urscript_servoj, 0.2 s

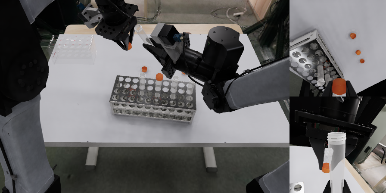R joints 20 93 32 60 -36 -27, 359 4 206, 57 82 -1, 74 -51 44, 14. L joints -20 112 110 -76 8 -82, 384 64 187, 13 -19 -97, 86 -47 21, 20. Camera -56 14 549, 59 0 -81, 0 -100 0
servoj([0.3455, 1.6258, 0.5549, 1.0539, -0.6227, -0.4710]) # right
rq_move(216) # right
servoj([-0.3529, 1.9629, 1.9192, -1.3292, 0.1368, -1.4267]) # left
rq_move(201) # left

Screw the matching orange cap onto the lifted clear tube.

rq_move(239) # right
servoj([-0.3802, 1.8188, 1.9375, -1.3838, 0.1918, -1.6884]) # left
rq_move(234) # left
